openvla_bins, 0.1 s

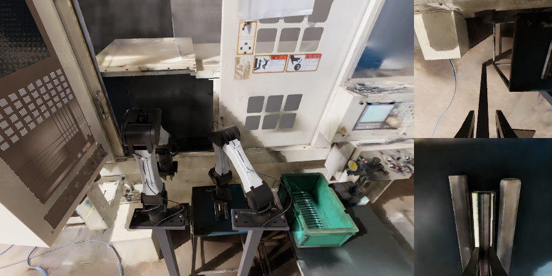R 78 367 1122, 0 73 68, 100 -4 4, 12. L -189 199 979, 0 76 65, 100 -3 4, 26. Camera 890, 0 -78 -62

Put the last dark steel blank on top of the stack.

128 128 128 128 128 128 0 128 128 128 128 128 128 72
